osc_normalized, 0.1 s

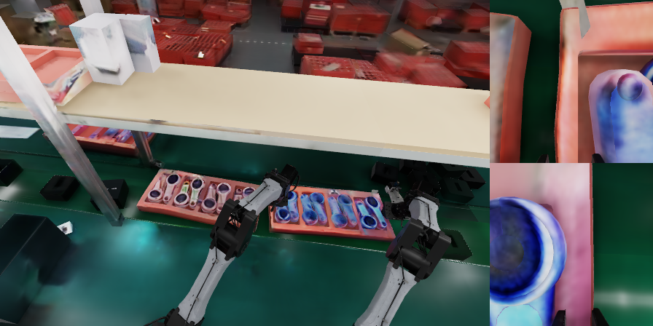R 509 -503 29, 44 3 -90, 2 -100 -2, 18. L 501 -21 42, 38 2 -92, 3 -100 -1, 29. Camera -96 68 871, 70 4 -71, 9 -99 3

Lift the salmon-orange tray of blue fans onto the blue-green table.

[0.000, 0.000, 0.000, 0.000, 0.000, 0.000, 1.00, 0.002, -0.001, -0.020, 0.000, 0.000, 0.000, 0.39]
